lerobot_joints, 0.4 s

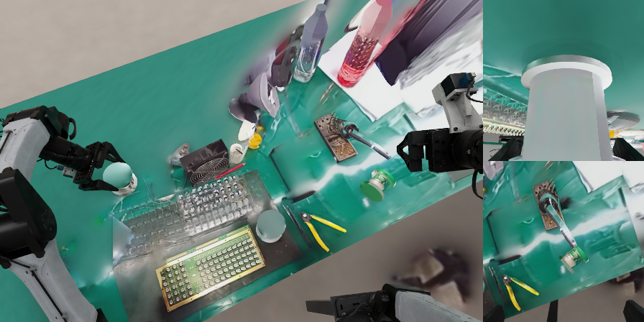R joints -13 76 97 -83 -6 -12, 273 -356 321, 49 0 -87, 0 -100 0, 95. L joints 12 134 107 -81 32 -62, 392 304 66, -14 -56 -81, 98 -20 -3, 74. Camera 56 9 817, 41 -4 -91, -11 -99 0
{"right_j1.pos": -13.0, "right_j2.pos": 75.6, "right_j3.pos": 96.8, "right_j4.pos": -82.9, "right_j5.pos": -6.0, "right_j6.pos": -11.7, "right_grip.pos": 100, "left_j1.pos": 12.0, "left_j2.pos": 133.5, "left_j3.pos": 107.2, "left_j4.pos": -81.3, "left_j5.pos": 31.6, "left_j6.pos": -62.0, "left_grip.pos": 78}

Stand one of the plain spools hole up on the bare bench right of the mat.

{"right_j1.pos": -13.0, "right_j2.pos": 75.6, "right_j3.pos": 96.8, "right_j4.pos": -82.9, "right_j5.pos": -6.0, "right_j6.pos": -11.7, "right_grip.pos": 100, "left_j1.pos": 6.1, "left_j2.pos": 128.7, "left_j3.pos": 112.3, "left_j4.pos": -84.6, "left_j5.pos": 12.0, "left_j6.pos": -70.9, "left_grip.pos": 34}
